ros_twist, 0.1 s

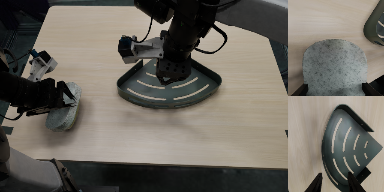R 280 106 126, 10 18 -98, 100 -3 9, 44. L 223 362 58, 23 -43 -88, 0 -90 44, 68. Camera -47 131 555, 52 4 -85, 5 -100 -2

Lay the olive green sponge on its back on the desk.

right_twist: {linear: {x: 0.003, y: 0.005, z: -0.041}, angular: {x: 0.02, y: 0.03, z: -0.03}}
right_gripper: {position: 0.044}
left_twist: {linear: {x: 0.000, y: 0.000, z: 0.000}, angular: {x: 0.00, y: 0.00, z: 0.00}}
left_gripper: {position: 0.063}
